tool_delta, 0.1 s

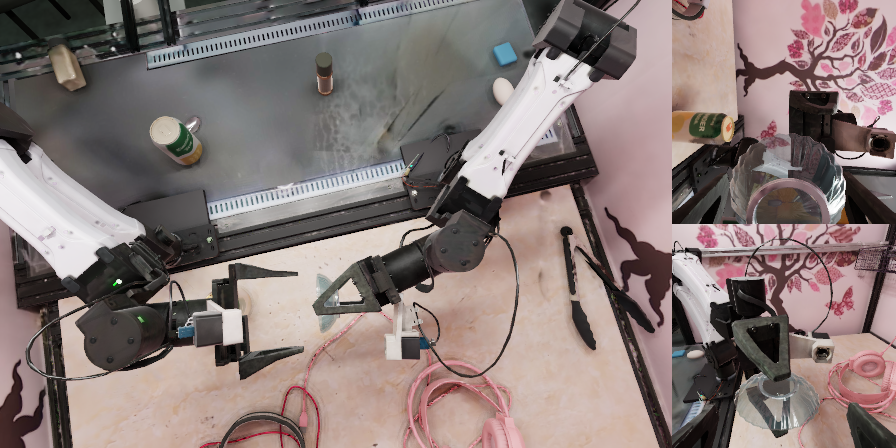R -61 482 -36, 100 3 9, 9 3 -100, 91. L -9 517 -28, -90 4 -43, -2 -100 -4, 82. Camera 761, 0 99 16, 100 0 0

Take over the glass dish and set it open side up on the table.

R505498503498503497501 L500508500498500501495
